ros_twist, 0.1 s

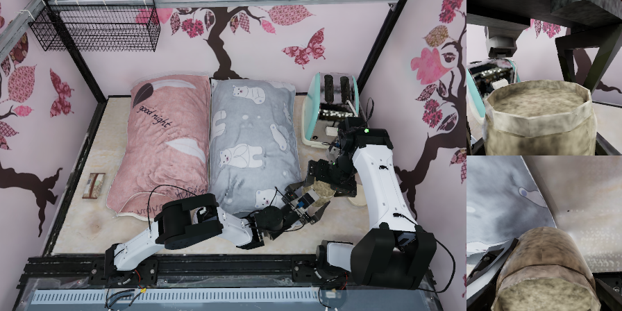R 187 -286 167, 5 21 -98, -25 -95 -21, 92. L 190 -280 134, 58 -80 13, -78 -59 -18, 82. Camera -175 -39 869, 57 1 -82, -1 -100 -2

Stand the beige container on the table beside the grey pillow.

right_twist: {linear: {x: 0.000, y: 0.000, z: 0.000}, angular: {x: 0.00, y: 0.00, z: 0.00}}
right_gripper: {position: 0.089}
left_twist: {linear: {x: 0.000, y: 0.000, z: 0.000}, angular: {x: 0.00, y: 0.00, z: 0.00}}
left_gripper: {position: 0.041}
